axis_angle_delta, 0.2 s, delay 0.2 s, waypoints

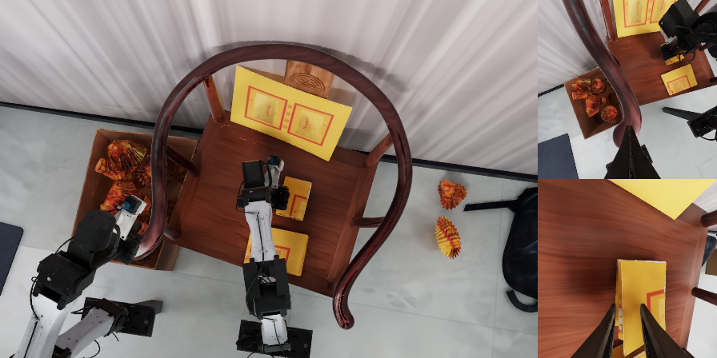R 417 -192 51, 28 -38 -88, -8 -92 38, 33. L 244 133 319, 49 -24 -84, -42 -91 2, 0. Camera 175 -186 1374, 21 3 -98, 14 -99 0

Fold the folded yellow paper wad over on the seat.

right position: -0.7 -0.2 3.6; rotation: -0.40 -0.90 0.17 1.1; gripper: 3.4
left position: -0.7 -6.9 -0.8; rotation: -0.85 0.42 -0.32 5.2
